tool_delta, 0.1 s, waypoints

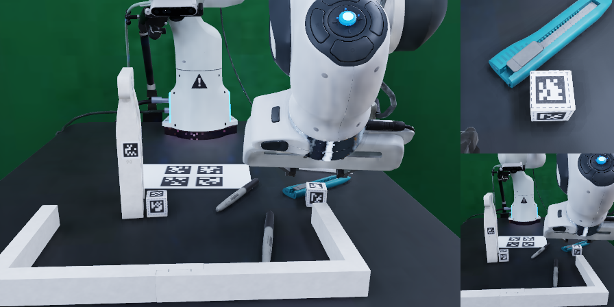R 123 205 580, 9 70 70, 99 -1 -12, 58. Camera 279, 0 30 95, 100 -1 0

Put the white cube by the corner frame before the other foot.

R494505503498500505501
